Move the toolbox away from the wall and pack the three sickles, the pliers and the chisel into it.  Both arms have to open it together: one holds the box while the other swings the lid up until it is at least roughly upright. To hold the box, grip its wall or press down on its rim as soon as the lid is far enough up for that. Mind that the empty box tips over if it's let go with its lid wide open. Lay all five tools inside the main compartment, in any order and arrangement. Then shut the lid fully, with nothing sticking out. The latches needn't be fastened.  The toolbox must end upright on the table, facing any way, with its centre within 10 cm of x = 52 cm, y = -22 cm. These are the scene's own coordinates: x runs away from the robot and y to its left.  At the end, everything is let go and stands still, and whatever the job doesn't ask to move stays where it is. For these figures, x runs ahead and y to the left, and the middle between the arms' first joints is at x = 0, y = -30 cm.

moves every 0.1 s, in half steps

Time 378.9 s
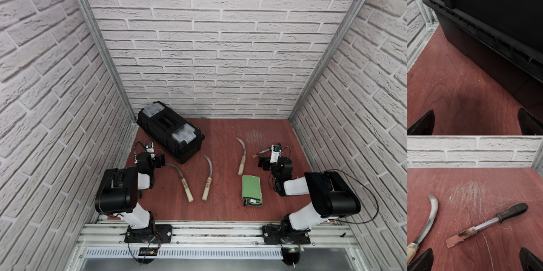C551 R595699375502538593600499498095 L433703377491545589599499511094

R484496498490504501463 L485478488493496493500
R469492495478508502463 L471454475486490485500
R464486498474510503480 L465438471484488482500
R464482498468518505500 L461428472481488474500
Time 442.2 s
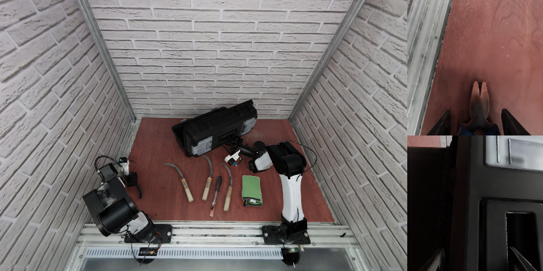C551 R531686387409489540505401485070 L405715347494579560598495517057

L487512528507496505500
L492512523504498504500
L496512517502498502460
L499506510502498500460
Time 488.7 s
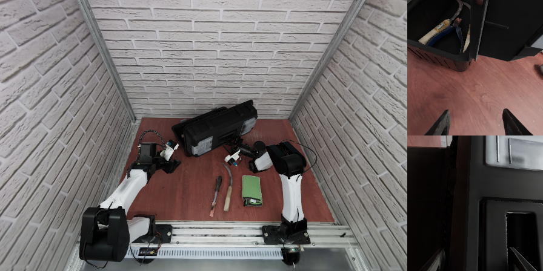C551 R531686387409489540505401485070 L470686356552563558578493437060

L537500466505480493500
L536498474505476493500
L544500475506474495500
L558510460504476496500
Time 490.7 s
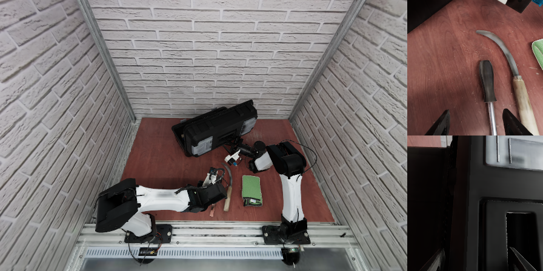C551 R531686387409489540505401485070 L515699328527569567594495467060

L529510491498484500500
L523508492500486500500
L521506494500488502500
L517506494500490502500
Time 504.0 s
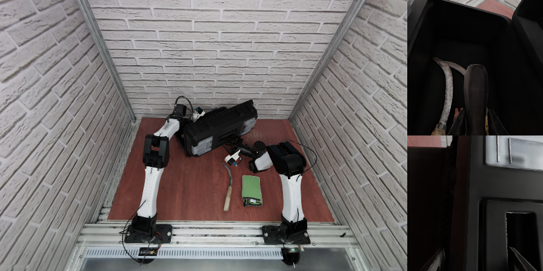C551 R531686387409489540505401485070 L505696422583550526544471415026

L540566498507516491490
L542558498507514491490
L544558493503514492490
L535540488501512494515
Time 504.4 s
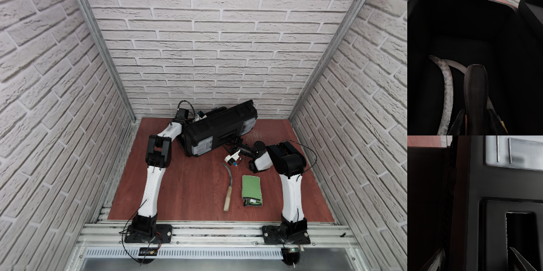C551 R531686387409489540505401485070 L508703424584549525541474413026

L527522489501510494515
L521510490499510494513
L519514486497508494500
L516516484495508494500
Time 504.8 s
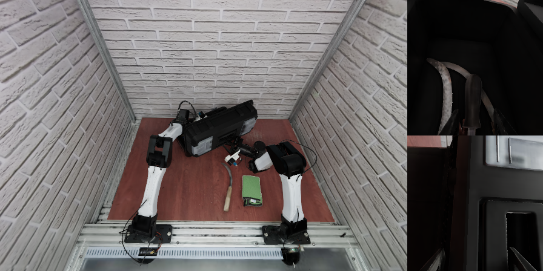C551 R531686387409489540505401485070 L509703424584547525540476412039

L516516484495508494500
L489482469492506501500
L461450454493506507500
L433418435492504517500
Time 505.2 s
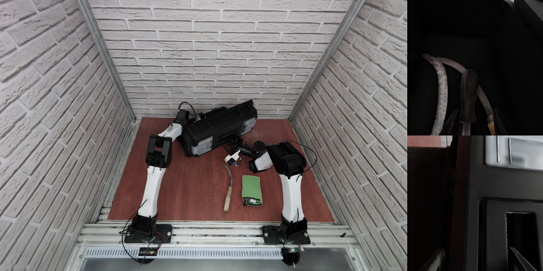C551 R531686387409489540505401485070 L507703421584550523539474412039

L412382431496502522500
L398376426499498528500
L393400415495496531500
L404450407489494525500
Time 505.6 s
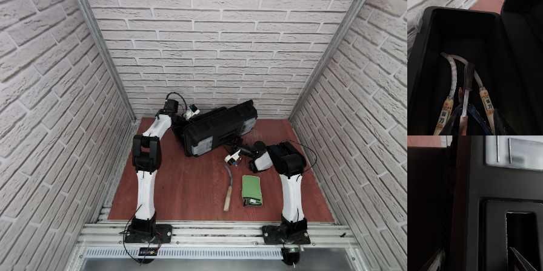C551 R531686387409489540505401485070 L492681413577557529545485412039

L418484408484494520500
L427500415486494516500
L449502437489496511500
L449494439495496507519
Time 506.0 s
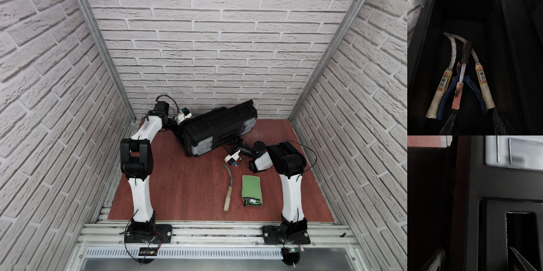C551 R531686387409489540505401485070 L482679403571564529550484415039

L445490437498494502519
L436490428498492500511
L448484449502492500500
L458484448506492497500
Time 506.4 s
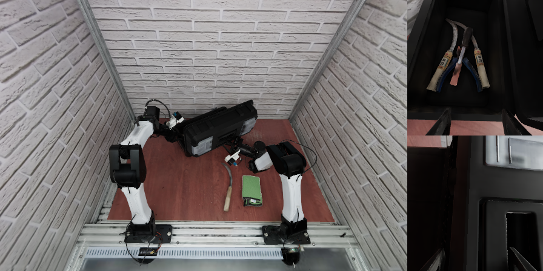C551 R531686387409489540505401485070 L471678394568566533555485418058

L467490437508492497500
L464498421506488495500
L470492443506490495500
L484492445508488495500
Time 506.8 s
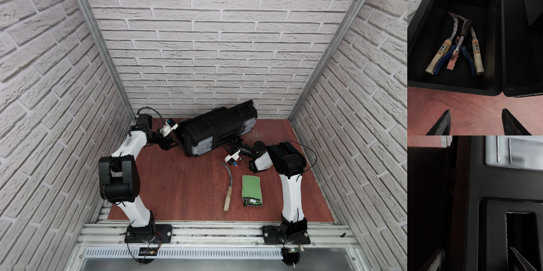C551 R531686387409489540505401485070 L465679383566564539560487421058

L499500436507488493500
L505512415503484494500
L502502439503484494500
L511500449506482495500
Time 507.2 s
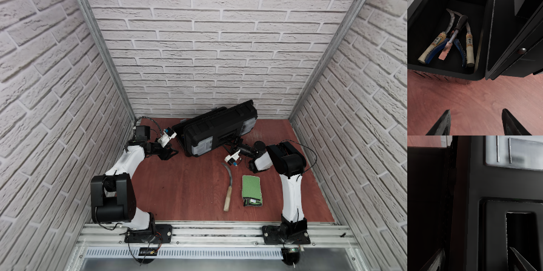C551 R531686387409489540505401485070 L465680370564562546565489425058

L523508447505482493500
L531522428501480494500
L528512445501484494500
L533508454502482496500
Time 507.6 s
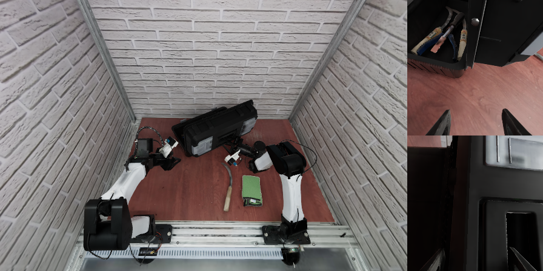C551 R531686387409489540505401485070 L469683359561560552570491429058

L537512454500480498500
L548522439498478498500
L533518454498480498500
L534516462496476498500
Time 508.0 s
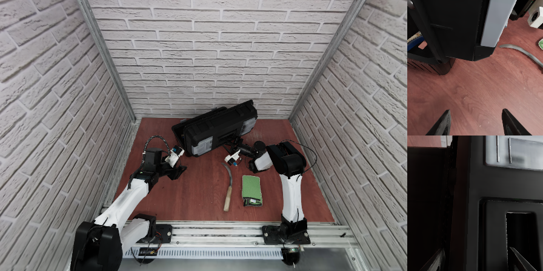C551 R531686387409489540505401485070 L477685350557559557574492433058

L538520464494474499500
L553526450494474501500
L535522464494474501500
L531520473494470501500
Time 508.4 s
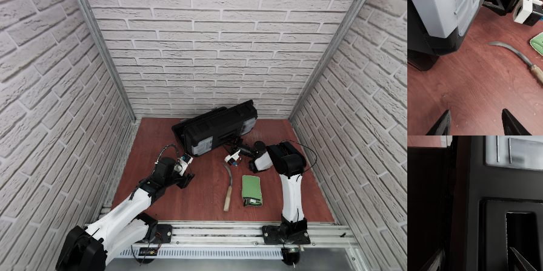C551 R531686387409489540505401485070 L487687341554561558577492437058

L536520476494468503500
L551524465494468505500
L536522474494470503500
L530524483494466505500
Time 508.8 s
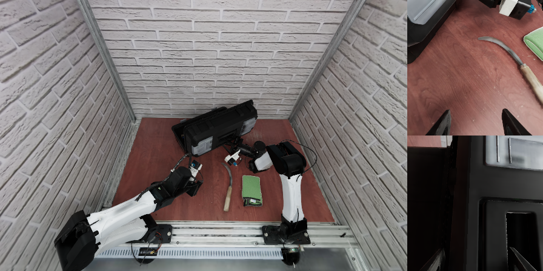C551 R531686387409489540505401485070 L496691334549564559581492442058

L537518484496464502500
L558514474496468502500
L547500485498472500500
L545496491500470498500
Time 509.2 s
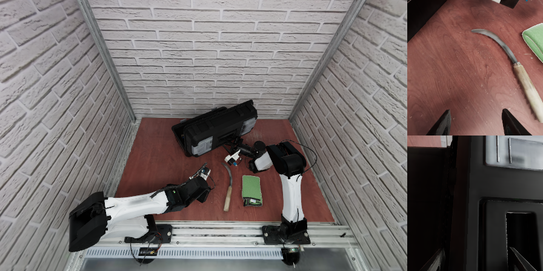C551 R531686387409489540505401485070 L506694328542567561586493449058

L549504485496468500500
L561516472493472507500
L544518475493476507500
L538518480493474509500
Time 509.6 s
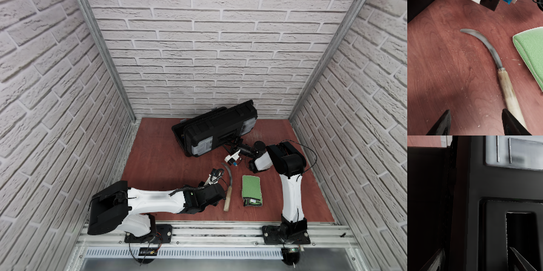C551 R531686387409489540505401485070 L517696324537570562590491456058

L540520480493472511500
L553524472491476511500
L538524476493478511500
L520526480493480513500
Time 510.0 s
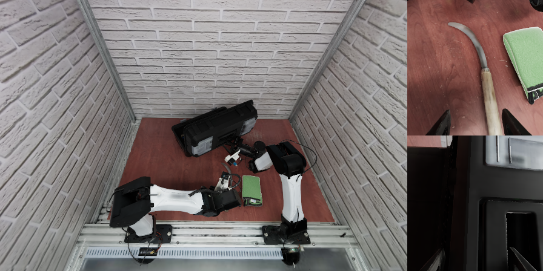C551 R531686387409489540505401485070 L528698320531573561593490464058

L514526484495482513500
L514528484495484515500
L510528485497488514500
L503524488497488514500
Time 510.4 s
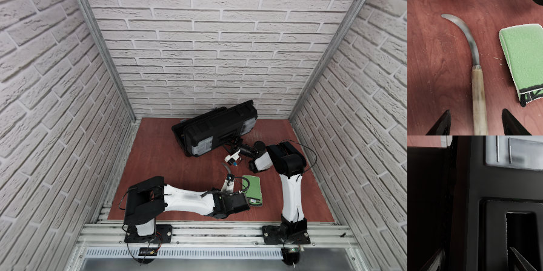C551 R531686387409489540505401485070 L534700318527576560595490469058

L499520490499490512500
L497518492501492512500
L497518490501492512500
L497520490501494514500
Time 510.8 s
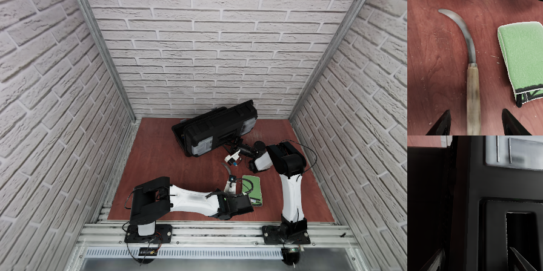C551 R531686387409489540505401485070 L536701317526576559595490472058

L499520492501494514500
L493518495501494514500
L487516495501494514500
L483512496503496514500
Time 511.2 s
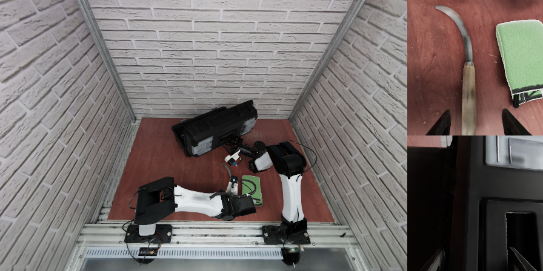C551 R531686387409489540505401485070 L537702317524577559596490474058

L484512498503498514500
L486512497503498514500
L486512497503498512500
L486512497503498512500
L484512498503498514500
L486512497503498512500
L486512497503498512500
L486512497503498512500
L486512497503498512500
L486512497503498512500
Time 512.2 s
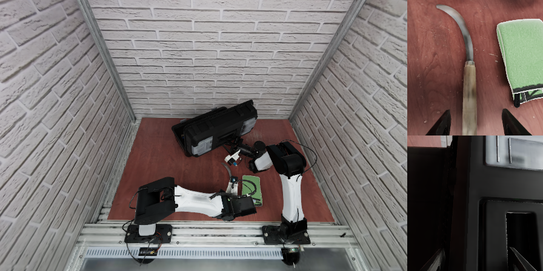C551 R531686387409489540505401485070 L537703316523578559596491474058

L486512499503498512500
L490508501503498508500
L492502501
hold
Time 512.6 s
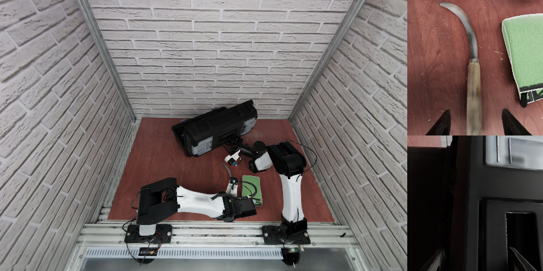C551 R531686387409489540505401485070 L536704316520578560597495474058

hold
hold
hold
hold
hold
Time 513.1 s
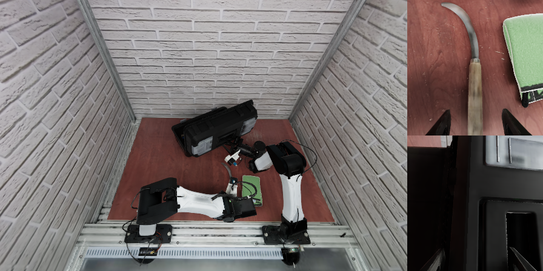C551 R531686387409489540505401485070 L536704316519578560597495475058

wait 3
L501522508
L500546516
L500560522500502500500
L498568524
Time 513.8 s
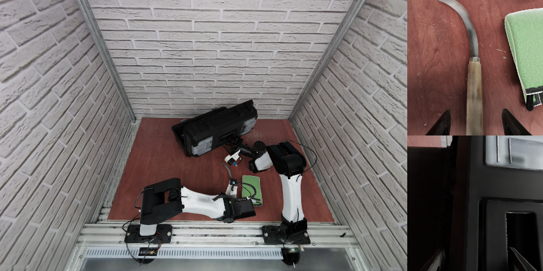C551 R531686387409489540505401485070 L536709317519578560597496475058

L501554526
L506538521
L508532515
L503532514
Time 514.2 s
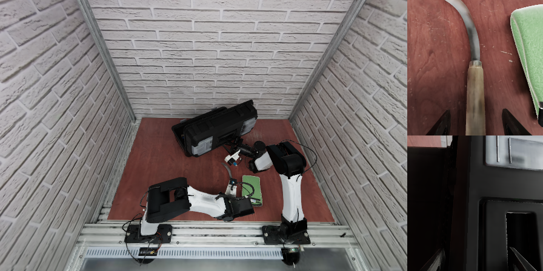C551 R531686387409489540505401485070 L537713320520577561597496475058

L499528510498502500460
L495524507496502502460
L494518505496502500460
L494516505496502500481
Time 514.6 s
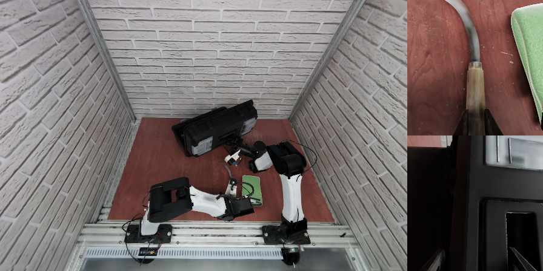C551 R531686387409489540505401485070 L537715320520576561597495475018

L494516505496502500483
L492518503496502502483
L492518503496502502484
L462494502494496501490
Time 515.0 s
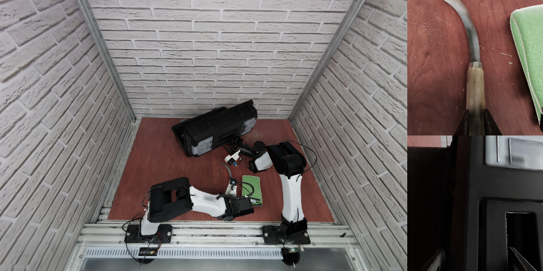C551 R531686387409489540505401485070 L537715321520576562597495475017

L434468501494490499490
L417466498492486499490
L424470500494484497488
L430496499492486503500
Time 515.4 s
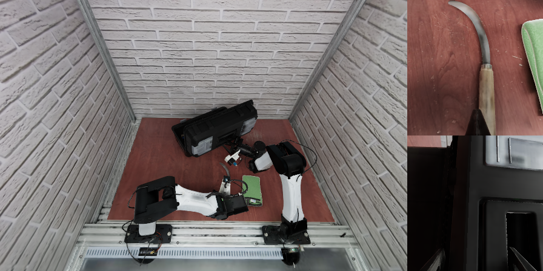C551 R531686387409489540505401485070 L529709320518576562598493480000

L439506498492488503500
L450500499494488501500
L460494502496490496500
L466494502496492496500
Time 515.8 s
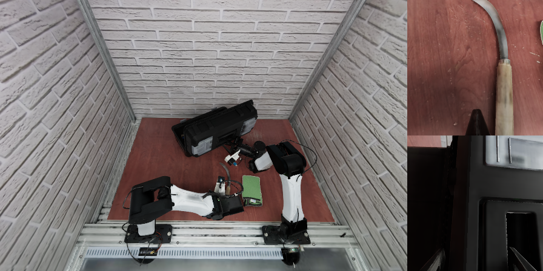C551 R531686387409489540505401485070 L523709320515578561599494484000

L466496502496492496500
L466496502496492498500
L466496502496492498500
L472498503496494498500
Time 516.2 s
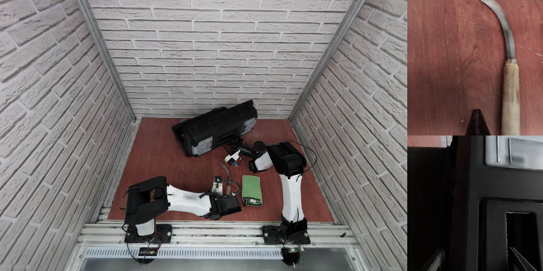C551 R531686387409489540505401485070 L521709320514578561599493487000

L478498502496496498500
L482500502
L484500502
L484500502
L484500502
L484500502
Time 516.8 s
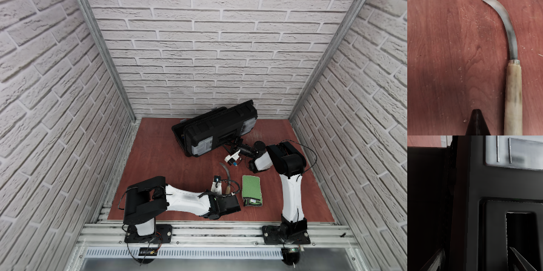C551 R531686387409489540505401485070 L519709320513578561599493487000

L484500502
L490500499
hold
L500502496
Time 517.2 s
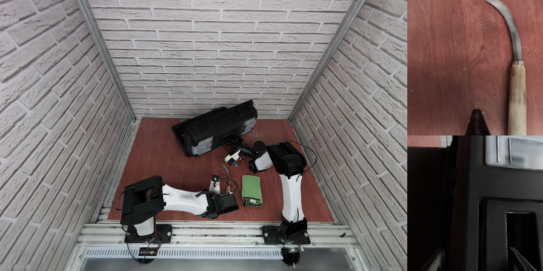C551 R531686387409489540505401485070 L518708321513578561599492488000

hold
hold
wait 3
L525496493500504502540
L553490488502510504540
